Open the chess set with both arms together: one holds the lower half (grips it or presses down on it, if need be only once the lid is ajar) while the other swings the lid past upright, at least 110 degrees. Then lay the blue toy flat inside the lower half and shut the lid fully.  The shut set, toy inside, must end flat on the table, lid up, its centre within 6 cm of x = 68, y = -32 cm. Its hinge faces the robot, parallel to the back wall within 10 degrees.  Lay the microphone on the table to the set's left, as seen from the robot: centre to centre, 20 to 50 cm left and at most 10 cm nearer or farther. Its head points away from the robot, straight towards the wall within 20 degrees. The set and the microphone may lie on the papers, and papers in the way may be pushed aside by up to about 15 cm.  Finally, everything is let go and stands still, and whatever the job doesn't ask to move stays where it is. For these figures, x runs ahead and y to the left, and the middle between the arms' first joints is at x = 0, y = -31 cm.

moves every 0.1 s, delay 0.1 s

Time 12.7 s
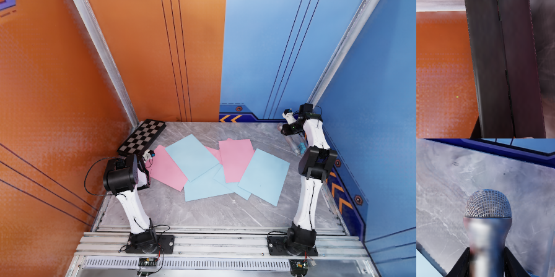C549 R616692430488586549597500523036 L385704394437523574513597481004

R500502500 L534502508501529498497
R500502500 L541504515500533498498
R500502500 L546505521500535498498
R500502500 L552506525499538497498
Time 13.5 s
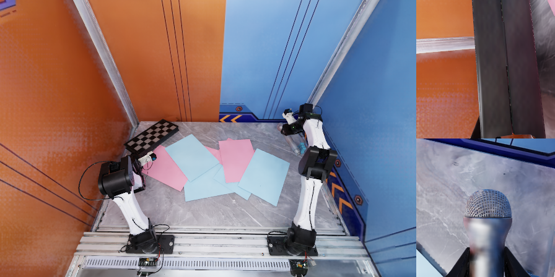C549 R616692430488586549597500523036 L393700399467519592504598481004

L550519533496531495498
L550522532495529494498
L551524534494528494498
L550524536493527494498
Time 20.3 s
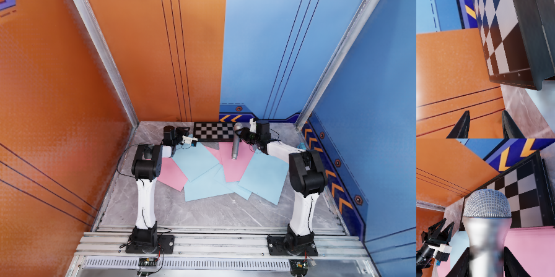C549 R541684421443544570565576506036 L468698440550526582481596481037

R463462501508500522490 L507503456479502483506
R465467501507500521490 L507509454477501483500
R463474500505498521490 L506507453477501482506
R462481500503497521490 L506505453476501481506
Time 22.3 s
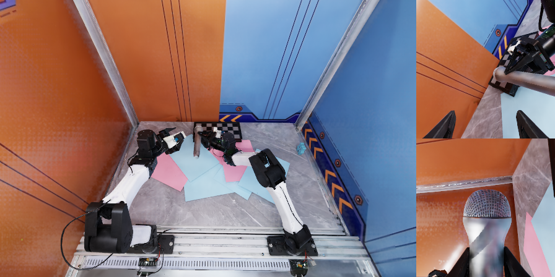C549 R485682416413494549490599494036 L463655390554524581548570447069

R487473501504498513490 L508535484478502489500
R487475500504498512490 L508532484480503490500
R488478499503498510490 L508530486481503491500
R489477500504498510490 L508529486482503492500
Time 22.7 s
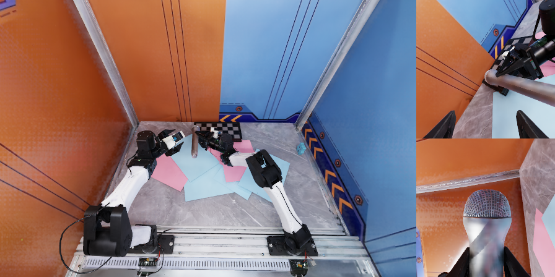C549 R481681415412488546483598492036 L463655388554527580554562443069

R491477501504499509490 L509529486482504492500
R491477501505499509490 L509528487483504492500
R493478500504499509490 L509528487484504492500
R495479501505500508490 L508528489485504494500
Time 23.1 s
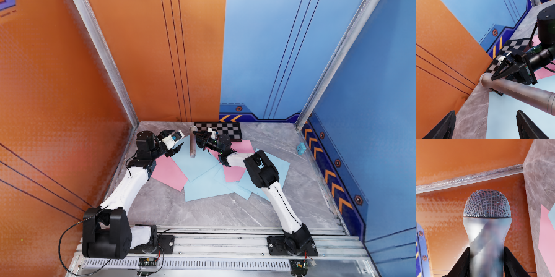C549 R477681415412485544478597490036 L463655387554527579557558441069

R498479501505500506490 L508528489485504495500
R500478502505501505490 L508530490485505495500
R500477502506501505490 L508529490486505496500
R500478502506501505490 L507526492488504496500
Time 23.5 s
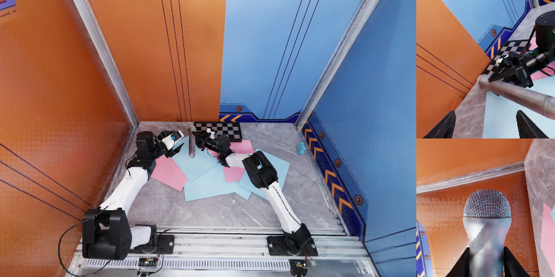C549 R476681415412484544477597489036 L464656386556529578558554439069

R501480501505501505490 L506523494490503498500
R501487501504501503490 L504517497493502499500
R501496501 L502508499497501500500
R501499502 L501502500
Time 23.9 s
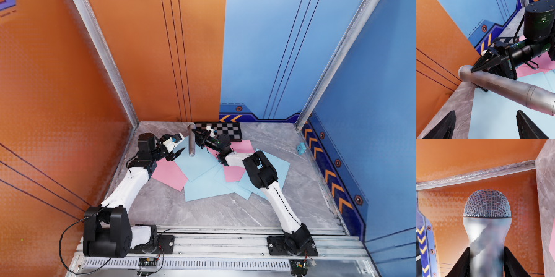C549 R476676415412478543473596494036 L465662384558535573557546432069

hold
hold
L500498501
hold
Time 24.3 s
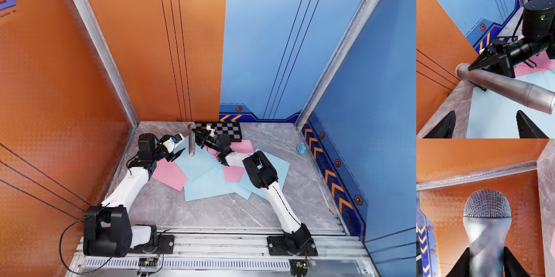C549 R476675415413477543472596495036 L465663384559535573557546432069

L500498501
L500498501
hold
hold
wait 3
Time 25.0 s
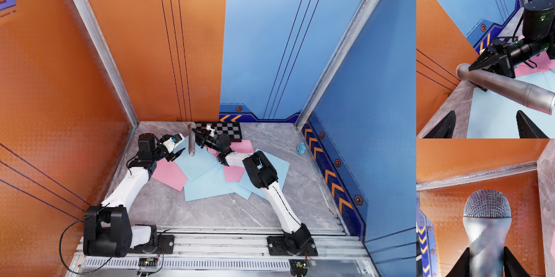C549 R476675415413477543472596495036 L465662384559535573557546432069

hold
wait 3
L500500500490494487500
L500500500480488475500
L500500500469482460500
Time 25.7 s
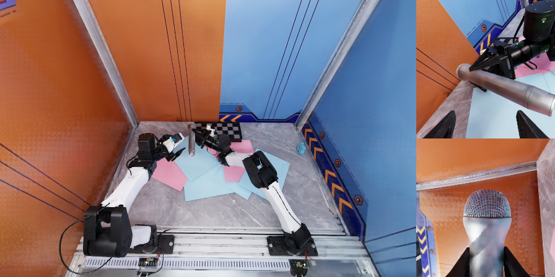C549 R476675415413477543473596495036 L465662384559535573561541432069

L500500500462477451500
L499500500457475445500
L499500500455473442500
L499500500455473441500
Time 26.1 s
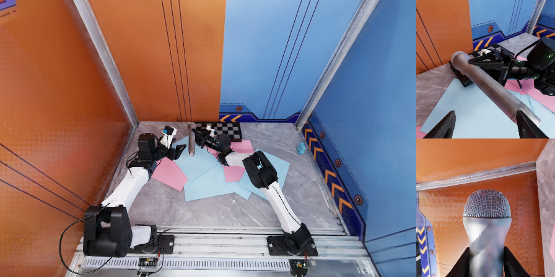C549 R476675415413478543473596494036 L465662384558535573580488442069

L500500500455473441500
L500500500457475444500
L499500500460476447500
L505508506469484462500
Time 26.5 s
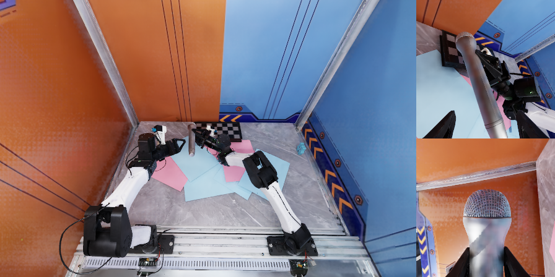C549 R476676415413478543473596494036 L465662384558535573567429480069

L512515512477493475500
L517521518484499485500
L521518520490503490500
L524506524497503493500
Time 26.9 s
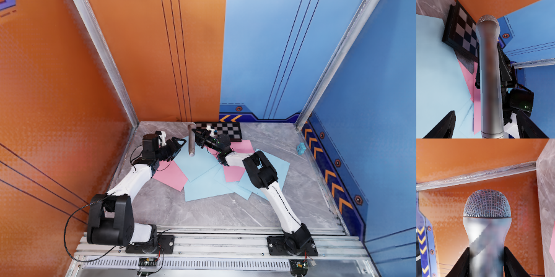C549 R476676415413478543473596494036 L468672387560541569549413509069

L526496529502502495500
L526492531505501497500
L523493531505499498500
L517493529505498498490
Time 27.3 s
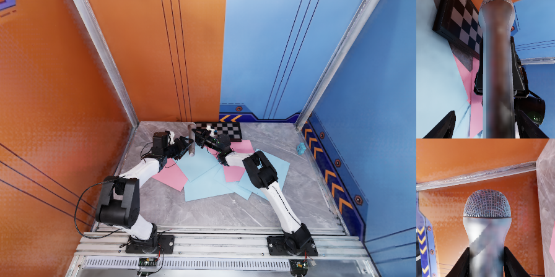C549 R476676415413478543473596494036 L476677393564541564546412511069

L514493526504497498490
L508491520504497499494
L504488514504498499500
L500487510504498499460
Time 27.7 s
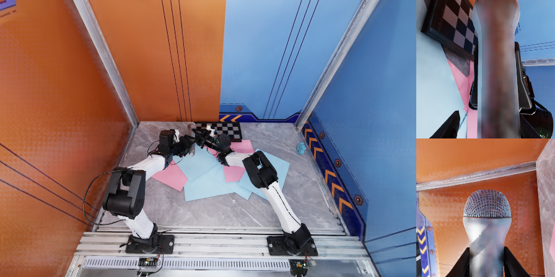C549 R476676415413478543473596494036 L481679398565541565545411510059

L500487509504498499460
L499490508502498499461
R500496499 L499492507501498500470
R500496499 L498492507501498500470
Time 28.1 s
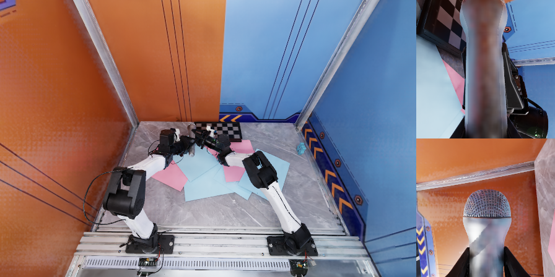C549 R476676415412479543473596494036 L481678399565539565545411508032

R500497499 L499493506502498500470
R500497499500500501519 L499493505
R499498498501500500519 L499494504
R499498498501500500518 L498494504
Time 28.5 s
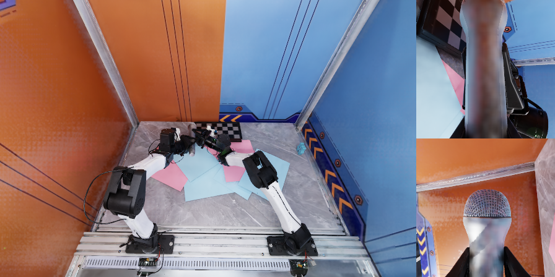C549 R477676416413478544473596494044 L481678400564540566545411509032

L501495501
L503496499
L503496499502502499490
L502497499
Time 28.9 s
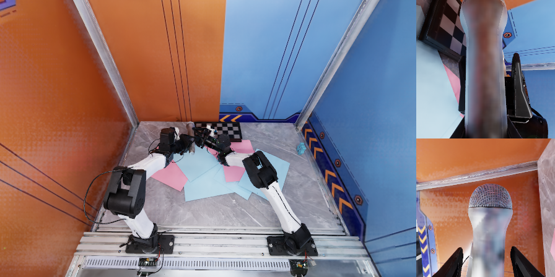C549 R476675415413477543472596495054 L481677401562539568545411510032

R514505494 L502498498
R527509488 L502499498
R530507486 L502500497
R536499490 L501499498
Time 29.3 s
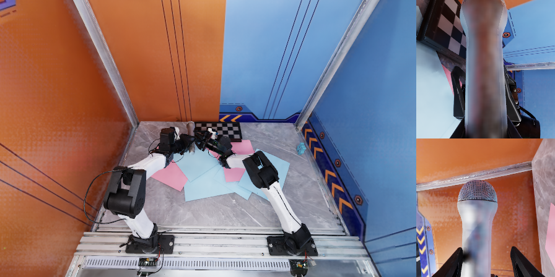C549 R479680412413480544474596493054 L481676401563538567544411509032

R541493493503500500500
R536487495504500500500
R533482502505501499500 L487504506501499506490
R530481507506501497500 L473506513502498512490
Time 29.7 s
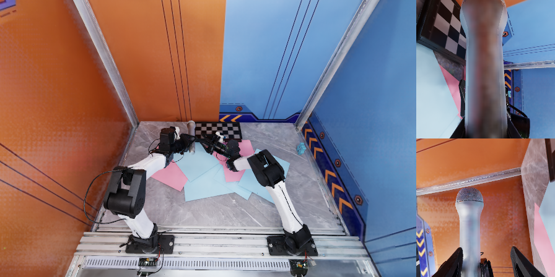C549 R490684412413483547476597491054 L481676401564537567544411508032

R528486508505501495500 L466507517502498515490
R531491512504502494500 L459508521502497517490
R532497514502502492500 L459513521502497519490
R529500512501502492500 L462517518500497519490
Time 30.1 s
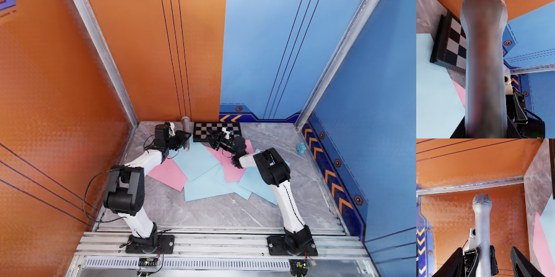C549 R499680416414483549479598498054 L472675407558540571554416503032

R529501512500502491500 L460519518500497520490
R530501512500502491500 L458519518499497520490
R529500512500501492500 L458517518499497520490
R530501513500502492500 L456518519499497520490
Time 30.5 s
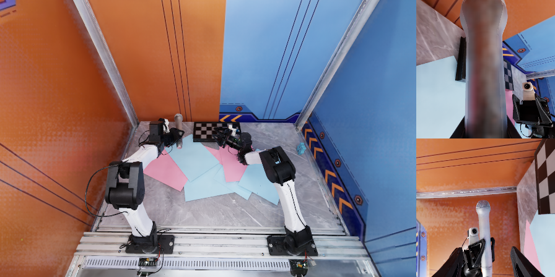C549 R508681421416489552486599499054 L461677413549546574567426502032

R530501513500502492500 L456519518498498521490
R528499513501501492500 L458520517497499520490
R528495513502501493500 L457522517496499520490
R529493515502501493500 L457523517496499521490
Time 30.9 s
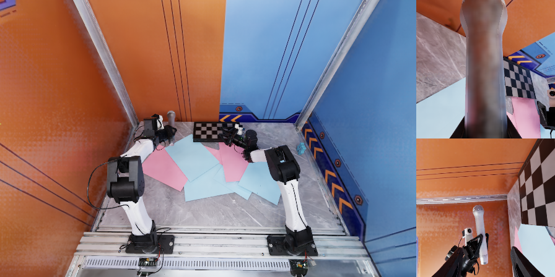C549 R518684426417496556494600498054 L449680420539552576579438501032

R528492514502501493500 L458523515496499520490
R528493514502500493496 L457524515495499520490
R528494514502500494500 L456525515494500520490
R528494514502500494500 L456525516494500520490
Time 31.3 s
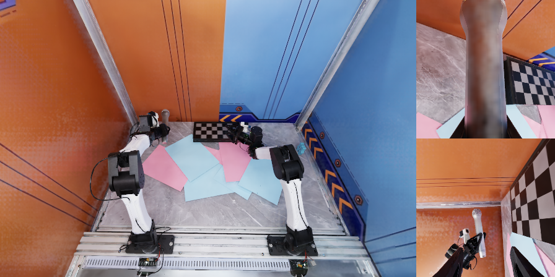C549 R527685431419501558501600500052 L437684427530558576588453501032

R529497514501500494500 L456526514493500519490
R529502514500500494500 L456528513491500519490
R528506514499500494500 L457529512490501519490
R529511514498500494500 L456530512490501519490
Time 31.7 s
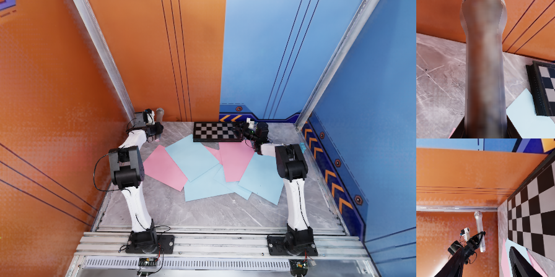C549 R536683436421503561506600503051 L425688435520563575595470500032

R529517514497500493500 L456533510489501519490
R528522514496500494500 L458533509489501517490
R531530516495501493500 L460538507489501516490
R534534518494501493500 L462541505489501515490
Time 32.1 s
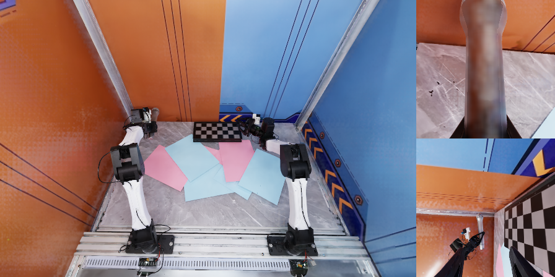C549 R545681441423506563512599506051 L413694442510568573599487499032

R527532513494500495500 L471536500490501512490
R530531513494500495500 L481539496491500508490
R531531514494499495500 L489541493493499505490
R525528511495499496500 L493534494494499503490
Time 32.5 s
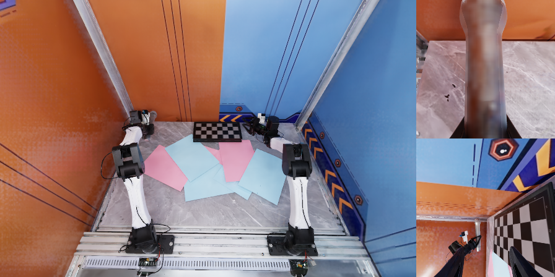C549 R555685447425511565518598504051 L406702445504572570600497498032

R529530513494499496500 L494535494495499502490
R532532513494500496500 L495537494495498501490
R524529511494499497500 L495533493495498501490
R528531511493500496500 L495533493495498501490
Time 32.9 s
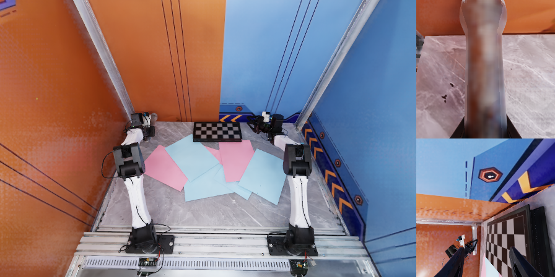C549 R564688453427514567523597504051 L406707445503572569600499497032

R531533512493499496500 L495532493495498501490
R524529509494499497500 L495529493495498500490
R516537506493499498500 L495526493495498500490
R505544504492498499500 L496523493495498500490
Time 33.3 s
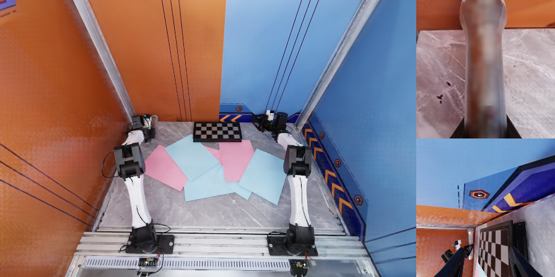C549 R572691458429518568527596504051 L406711445503572569600499497032

R492544505494498500500 L496520492495498500521
R483542503494498501500 L496520492495498500521
R475537502494498501500 L496508487494498500519
R470529503496499501500 L497497482493498500500
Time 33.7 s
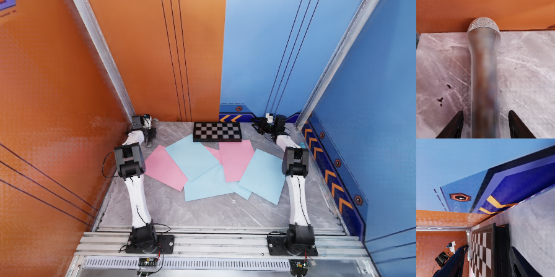C549 R572700460429521567528596501051 L405711446503571570600500497051

R480520503497499501500 L501483478494500500500
R492516502497500502500 L505467477495503500500
R501513502497501502500 L516456481497509500500
R506514501496502502500 L525453485499515500500
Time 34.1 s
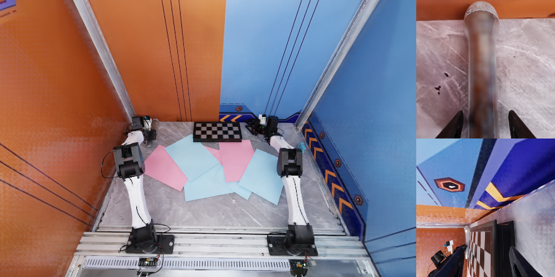C549 R562703460427521565529596502051 L406710442503574567600500496052

R507515500496501502500 L523466488498513499500
R506515500497501502500 L527473489498514499500
R505513500497501501500 L527476490498515499500
R504510499 L530473490498515499500
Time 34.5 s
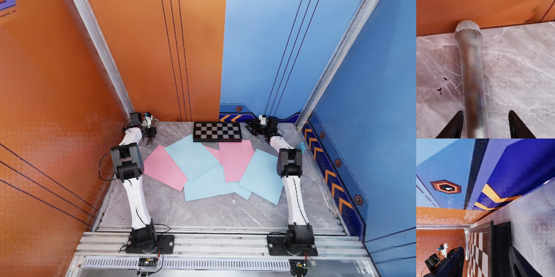C549 R563705461428521566528596500051 L410704439510575566599500485052

R501503499 L525471493500512499500
L523470493500511499500
L520472492500510499500
L519472493500509499500
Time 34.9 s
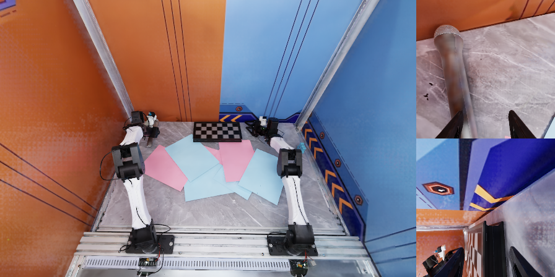C549 R564707461428522566528596498051 L415702439517575564597500474052

L519473493500508499500
L519474493500508499500
L518474493500508499500
L517474493500508499500
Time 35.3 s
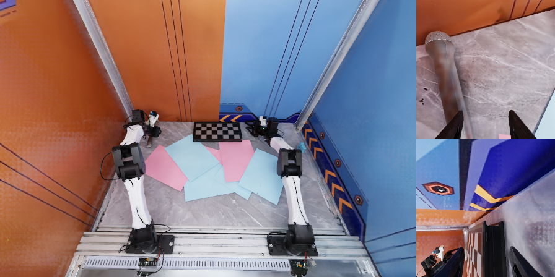C549 R564707461428522566528596498051 L418700438521575562595500468052

L516475493500507498500
L513478493500505498500
L512481493500504498500
L510482493500503499500
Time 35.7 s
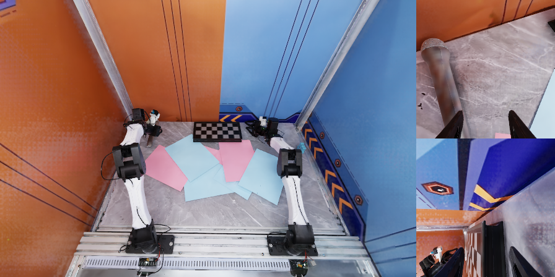C549 R564707461428522566528596498051 L420698438524575562593500464052

R499498500 L510482493
R500497500 L509482493
R500497500 L509482493
R500497500 L508484494
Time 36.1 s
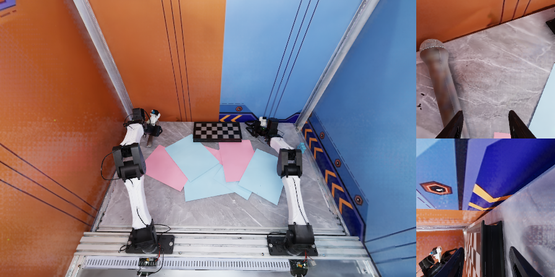C549 R564707460428522566528596498051 L421697438524575562593500463052

R500497500 L505489496
R500498500 L502497498
R500498500 L500502499
R500497500 L499503500
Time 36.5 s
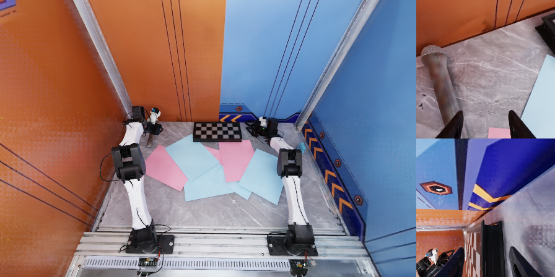C549 R564707460428522566528596498051 L423692437526574562592499462052

R499498500 L499502501
R499498500 L499502502
R500498500 L499502502
R500498500 L499501502
R500498500 L499502501
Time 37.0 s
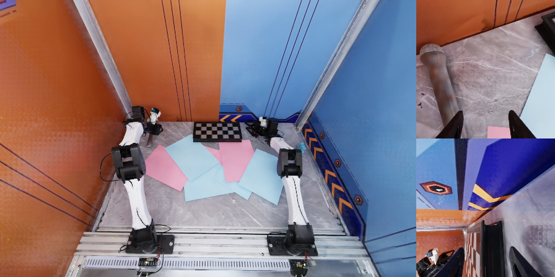C549 R564707460428522566528596498051 L423692436526575561592499462052

R500498500 L499503501
R500498500 L499504501
R500498500 L499503501
R500498500 L499503501
R500498500 L499503501
R500498500 L499503501
R499498500 L499503501
R500498500 L500503501
R500498500 L500503501
R494498502 L508501502502498493500
R487498503500499500500 L515500504504496485500
R483497505500498500500 L522499504506495479506
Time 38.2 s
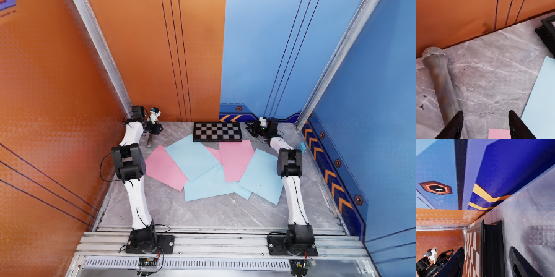C549 R564707460428522566528596497051 L423692437527573563593498462052

R480497507 L527495503507494476506
R476506505 L530482506510494475507
R475525501496500500500 L531469509513494474500
R478539499493501500500 L531461511514495474500
